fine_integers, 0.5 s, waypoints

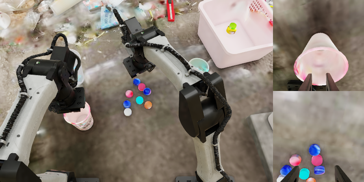R 413 -7 95, 18 9 -98, 49 -87 1, 54. L 240 205 142, 0 0 -100, 10 -100 0, 21. Camera -6 6 817, 41 -1 -91, -1 -100 0
41268,-704,9522,-29840,-7851,-3123,5355,24028,20482,14232,31370,1507,-42,2127

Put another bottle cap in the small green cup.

39794,-1032,6039,-30079,-7973,-1939,5392,24098,20395,14457,31389,1063,122,2082
